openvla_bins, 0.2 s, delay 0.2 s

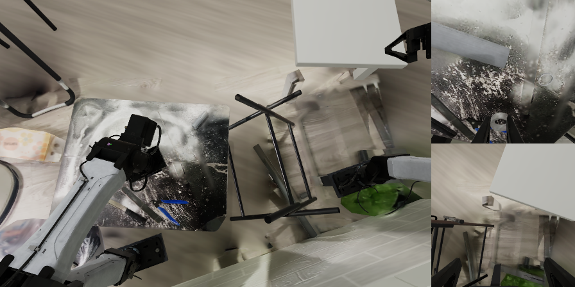R 448 -231 496, -16 -23 96, 95 -30 8, 95. L -191 73 663, 1 21 98, 90 -43 9, 19. Camera 749, 0 -23 -97

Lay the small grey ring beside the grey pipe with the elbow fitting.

128 128 128 128 128 128 255 110 116 135 129 128 128 33
